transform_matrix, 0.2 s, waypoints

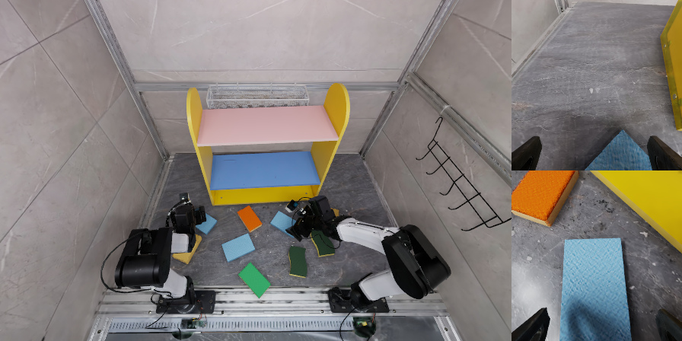R 289 -109 50, 40 51 -76, 80 -60 2, 92. L 350 358 52, 81 25 -53, 26 -96 -6, 92. Camera -120 61 888, 64 0 -77, 0 -100 0
right matrix: 0.444 0.801 0.401 0.289 0.615 -0.598 0.513 -0.109 0.651 0.018 -0.759 0.050; gripper: 0.092
left matrix: 0.522 0.257 0.813 0.350 0.091 -0.965 0.246 0.358 0.848 -0.055 -0.527 0.052; gripper: 0.092

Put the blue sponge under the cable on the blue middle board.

right matrix: 0.434 0.822 0.370 0.286 0.620 -0.570 0.539 -0.102 0.654 -0.004 -0.757 0.053
